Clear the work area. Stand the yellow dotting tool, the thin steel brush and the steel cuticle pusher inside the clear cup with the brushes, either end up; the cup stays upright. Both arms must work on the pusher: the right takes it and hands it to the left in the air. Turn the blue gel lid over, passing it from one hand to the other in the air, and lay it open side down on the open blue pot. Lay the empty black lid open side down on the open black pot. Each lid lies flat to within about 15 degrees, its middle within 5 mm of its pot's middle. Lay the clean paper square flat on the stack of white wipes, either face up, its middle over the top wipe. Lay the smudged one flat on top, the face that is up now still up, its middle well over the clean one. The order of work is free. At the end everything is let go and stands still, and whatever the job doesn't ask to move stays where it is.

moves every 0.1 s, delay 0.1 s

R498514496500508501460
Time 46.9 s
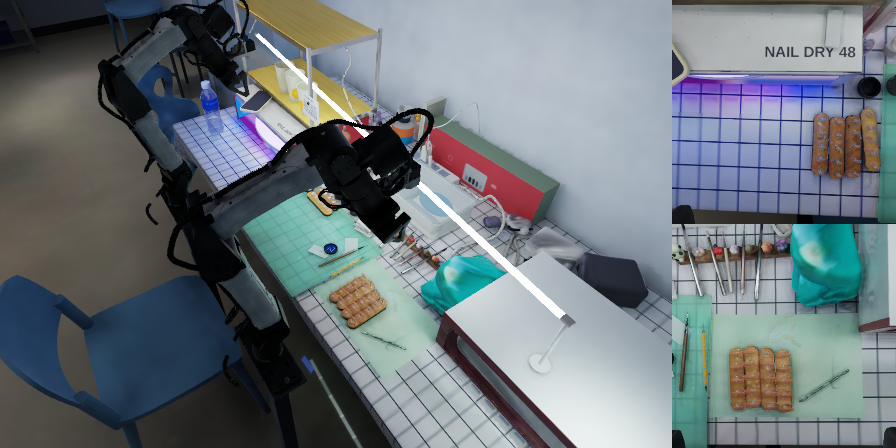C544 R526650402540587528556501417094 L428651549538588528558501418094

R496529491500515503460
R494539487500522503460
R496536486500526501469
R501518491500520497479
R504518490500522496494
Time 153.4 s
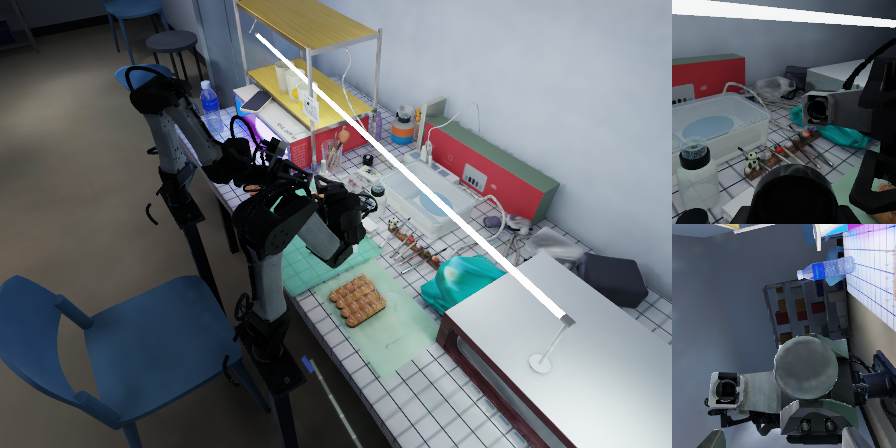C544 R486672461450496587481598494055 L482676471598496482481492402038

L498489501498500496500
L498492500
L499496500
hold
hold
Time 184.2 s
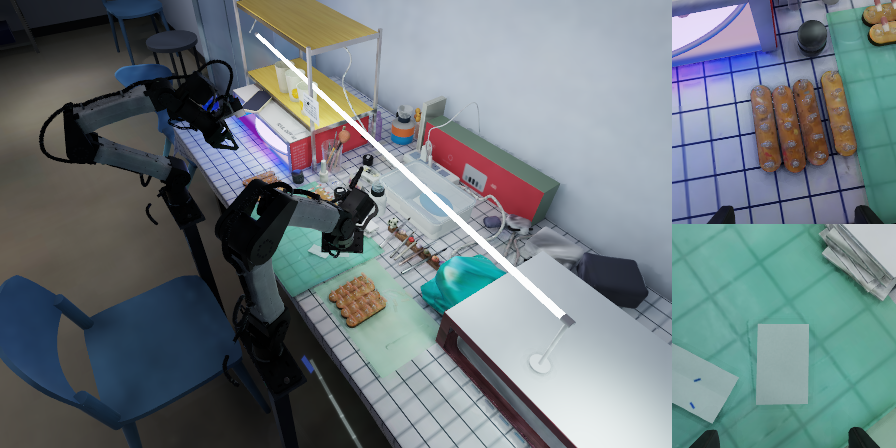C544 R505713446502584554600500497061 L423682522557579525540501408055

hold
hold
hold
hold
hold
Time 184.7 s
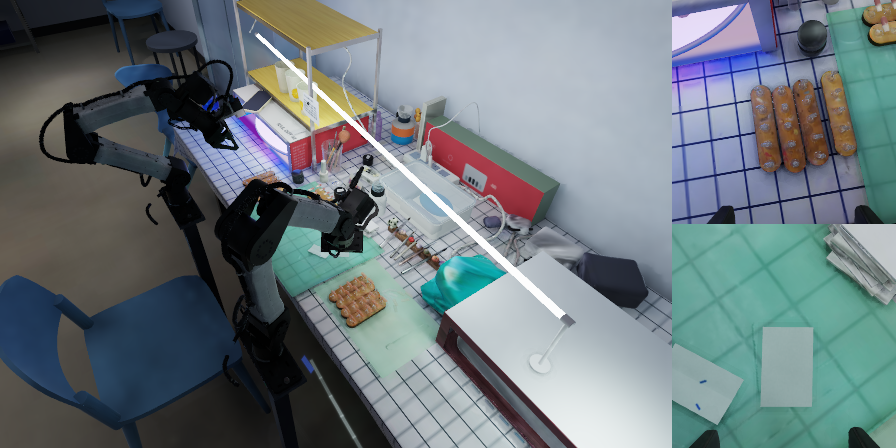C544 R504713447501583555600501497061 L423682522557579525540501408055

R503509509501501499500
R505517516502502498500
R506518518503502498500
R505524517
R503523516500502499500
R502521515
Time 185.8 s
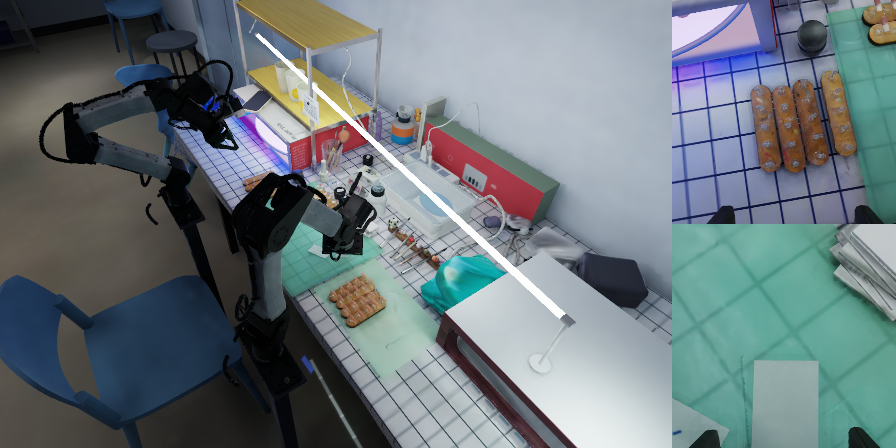C544 R505721453501582558600502497061 L423682522557579525540501408055

R502516507497501498500
R502516508497501498500
R502515506497502499500
R503511505498502498500
R504508505498502498500
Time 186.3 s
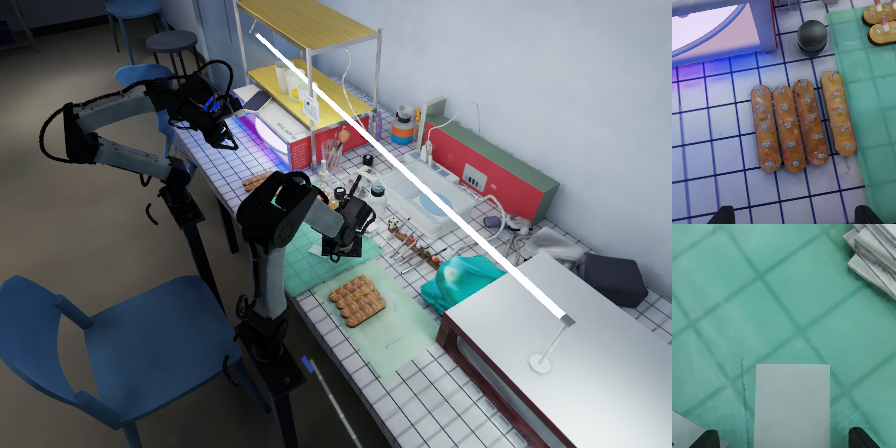C544 R504724453499583556600503497061 L423682522557579525540501408055

R504508505498502498500
R503508504498502498500
R503508504498502498500
R503507504
R504504503
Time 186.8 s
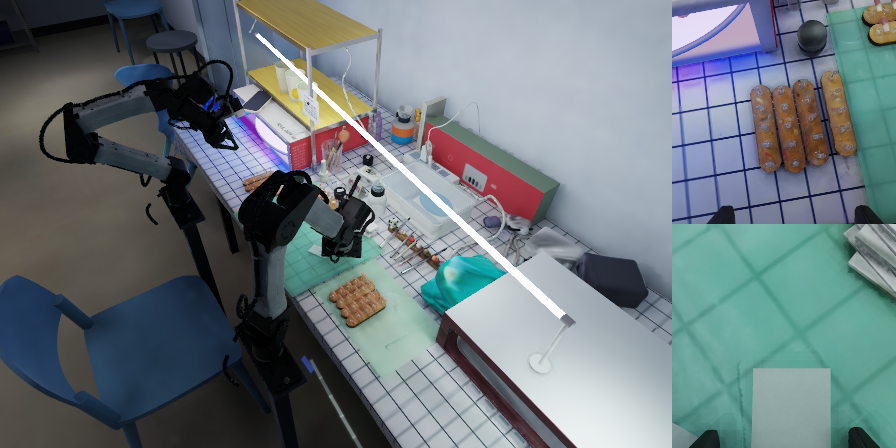C544 R504726454501583556600502496061 L423682522557579525540501408055

R503502502
R502502500
R500502499
R499502498
R499502498
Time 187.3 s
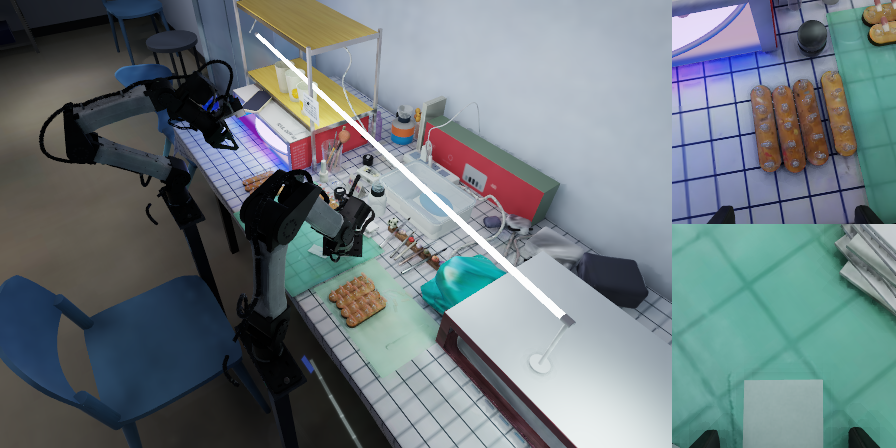C544 R505726455502583556600500496061 L423682522557579525540501408055

R499502498
R499502498
R499502498
R499502498
R499501498
R498502498
R499502498
R499501498
R499502498
R499501498
R498501498
R499501498
R499501499499500501472
R499501499500500500472
R499501499500500500485
hold
R498501498
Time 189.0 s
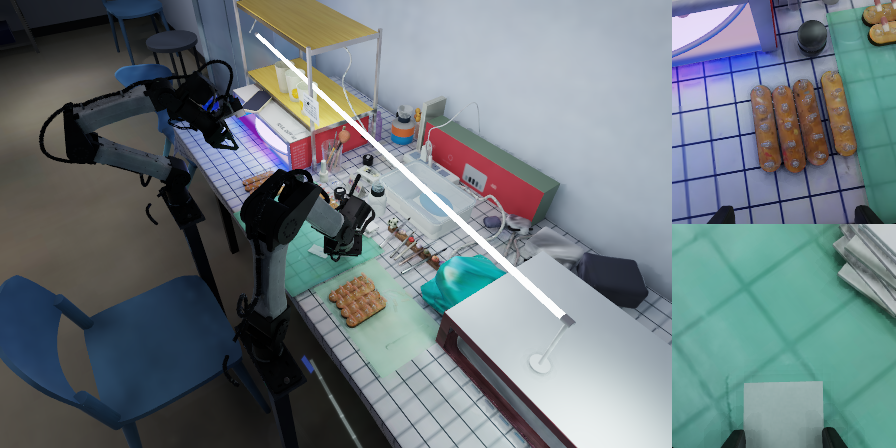C544 R506726456502583556600500495036 L423682522557579525540501408055

R498501498
R498501498
R498501498
R499483498
R499464499
R505455506500498500500
R513449517502496499507
R524453533506492497500
R528462538506489497500
R527474538505488498500
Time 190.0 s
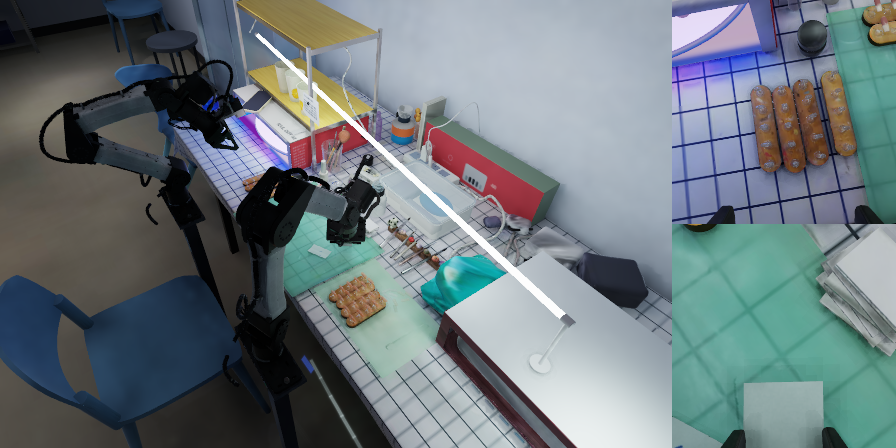C544 R508716459500585552600501497036 L423682522557579525540501408055

R527483537504487500500
R527483538505486500500
R523482535506487500500
R521485532506487500500
R518488528506488500500
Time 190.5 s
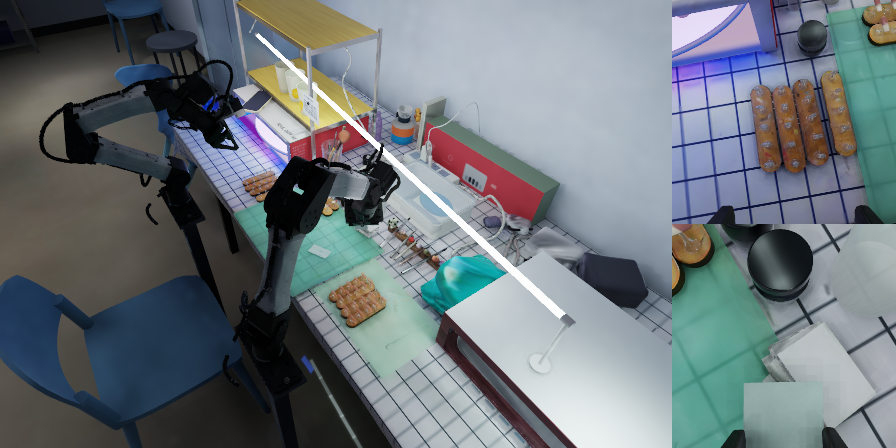C544 R518714472494586550600502509036 L423682522557579525540501408055

R515489524506490500500
R511491517506492500500
R508491514507494500500
R508495513507495499500
R508497512508496499500
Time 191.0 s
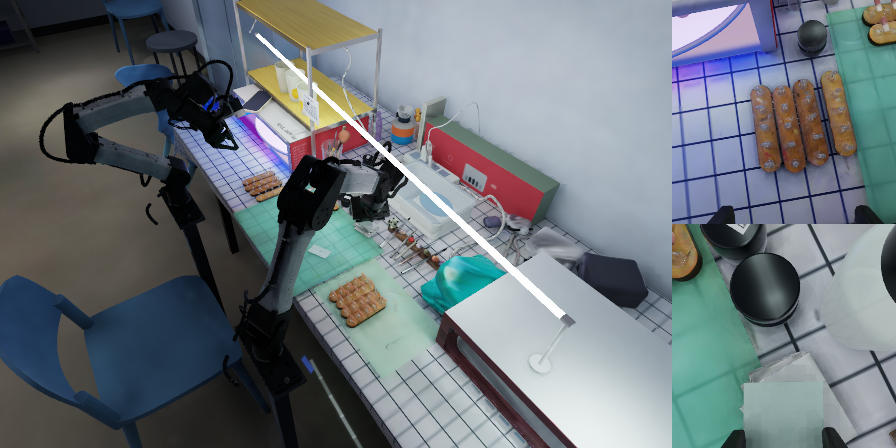C544 R521716476489587548599503516036 L423682522557579525540501408055

R508496512508497499500
R509495513509497498500
R509496513509497498500
R509498513509497498500
R508498512509497498500
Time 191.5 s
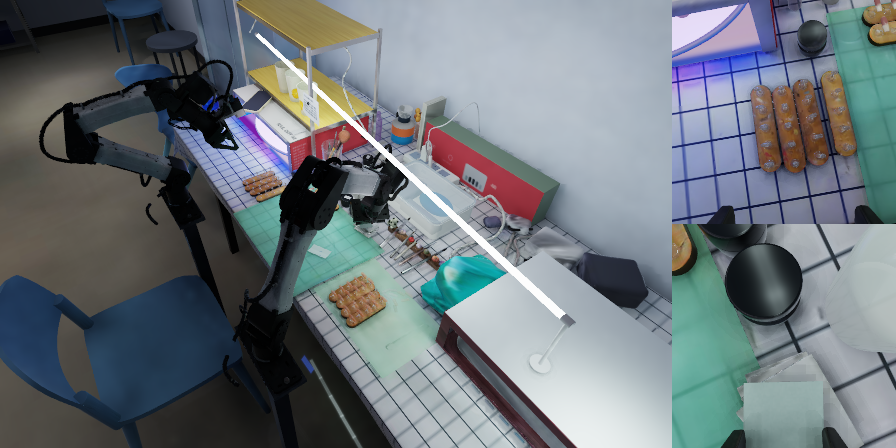C544 R521718476488587548598504517036 L423682522557579525540501408055

R507499511509497498500
R508499511509497498500
R508498512509497499500
R508495512509497499500
R508493512509498499500
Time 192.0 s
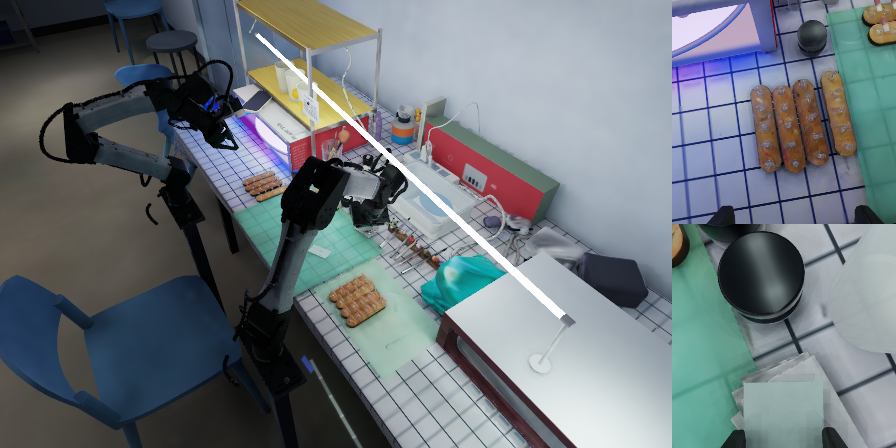C544 R521721476488587548598504517036 L423682522557579525540501408055

R508491512509498498500
R508491512509498498500
R507491511508498498500
R506492509507498498500
R505494507505498499500
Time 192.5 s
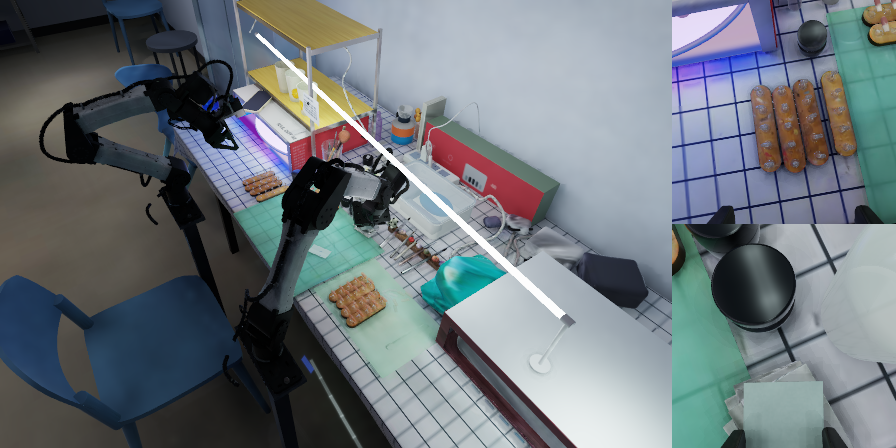C544 R522720478489585551598503518036 L423682522557579525540501408055

R503496505504498499500
R501498503
R501499502
hold
hold
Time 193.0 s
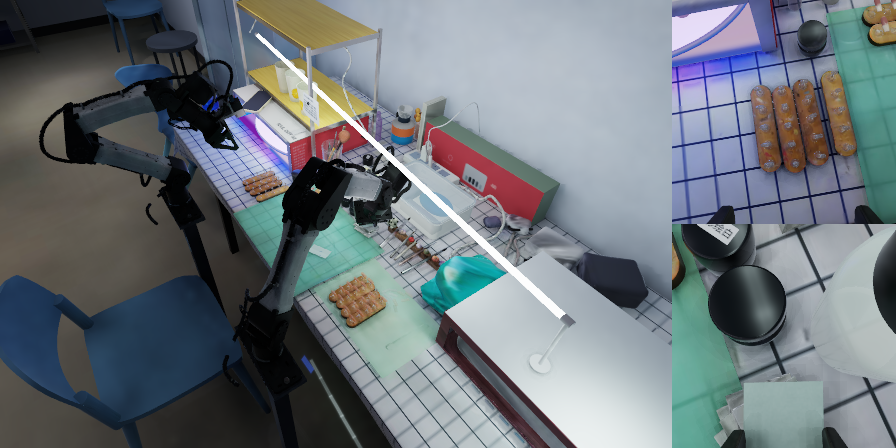C544 R523719479488583555598501520036 L423682522557579525540501408055

hold
R500500499499501500514
R500500500499501500511
R500500499499501500506
hold
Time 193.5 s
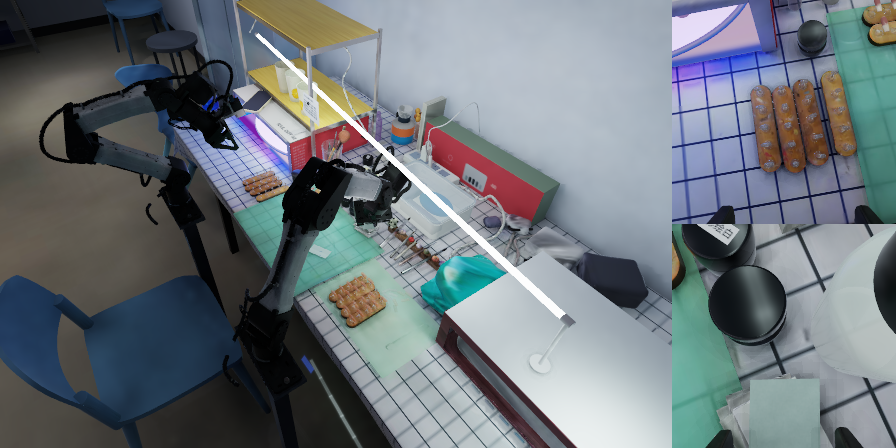C544 R523719479488583555598501520048 L423682522557579525540501408055

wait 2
R501485493
R501470488
R497465482499496500500
R494460479501492499500
R485458476503484497511
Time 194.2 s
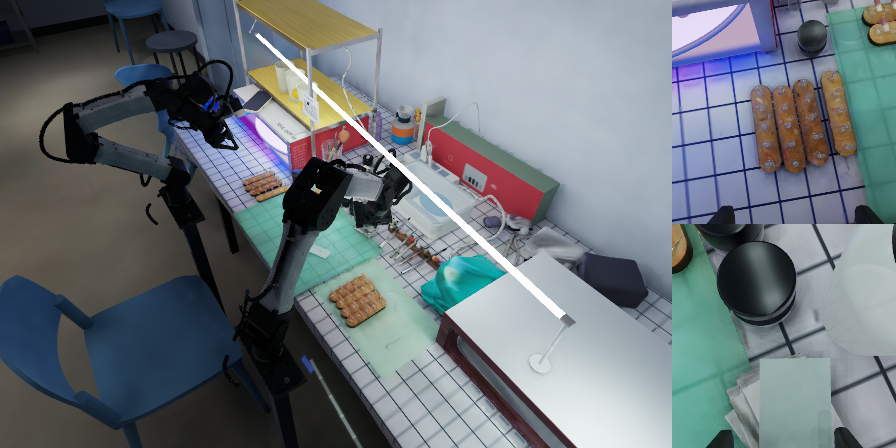C544 R523719475486585551598504520048 L423682522557579525540501408055

R476462473505478498511
R467470469504473499506
R462480465502471501500
R460486463501470502500
R459487463502470502500
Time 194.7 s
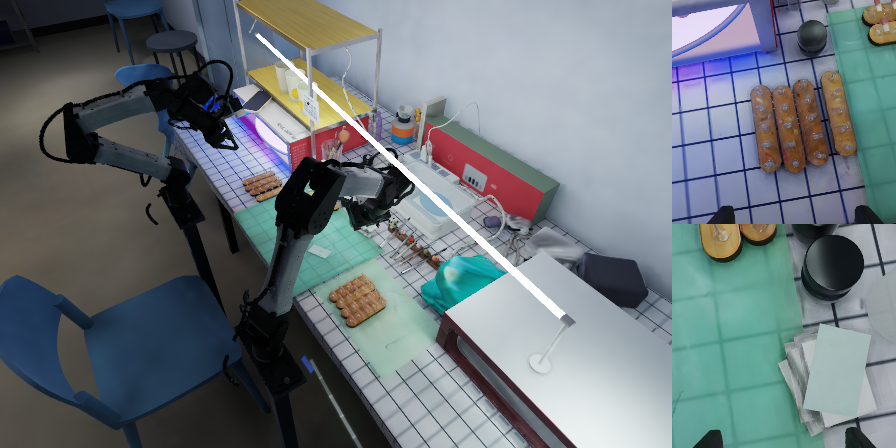C544 R517712467476584548590501544058 L423682522557579525540501408055

R459486463502470501500
R459484463503471501500
R461484465503472502500
R463486467502475502500
R467487470502478503500
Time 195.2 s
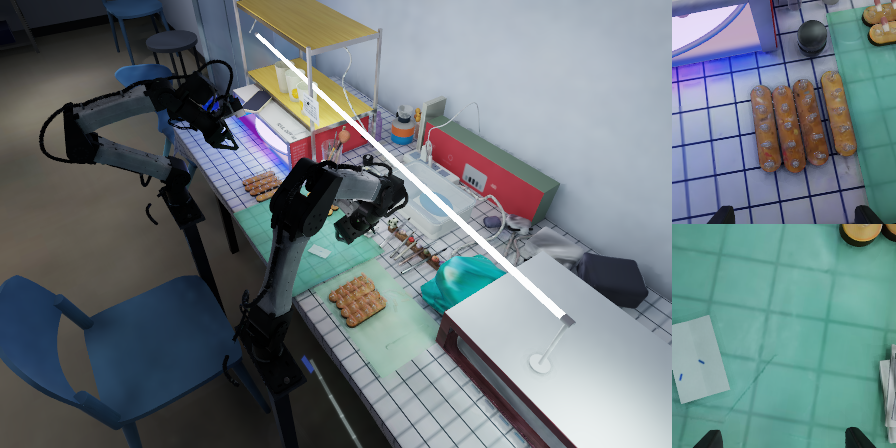C544 R506712456462584537570501571058 L423682522557579525540501408055

R471489474502482503500
R474489478502485503500
R477489481501488503500
R479488483501490503500
R482490486501493503500
